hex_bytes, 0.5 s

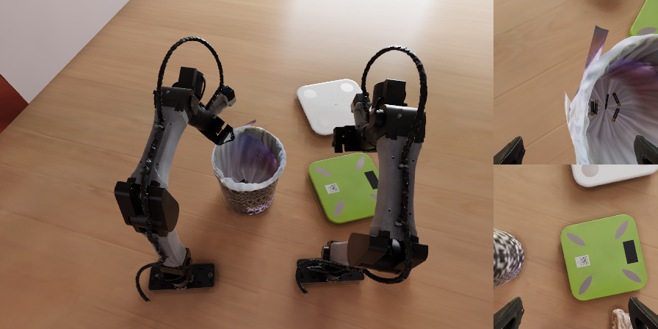R 279 609 450, -2 89 46, 100 2 2, 93. L -89 649 539, 42 84 34, 68 -4 -73, 93. Camera 917, -1 84 54, 100 2 0

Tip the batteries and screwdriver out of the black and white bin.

8008008008008008000007ED8138157F57E980F000
